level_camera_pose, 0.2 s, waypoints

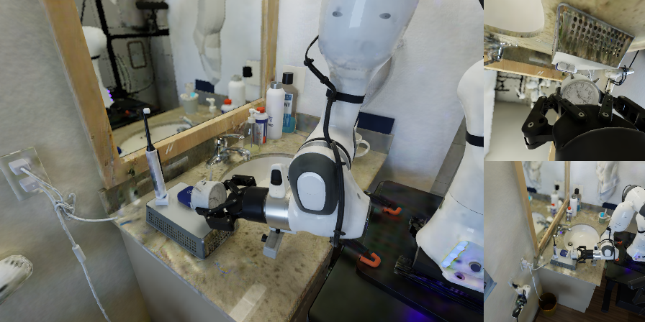R -86 390 485, -87 21 44, -40 20 -89, 80. Camera 516, 0 51 86, 100 1 0
R478598371413521544460520411080

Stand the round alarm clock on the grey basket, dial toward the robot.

R476602374413518545458521412040
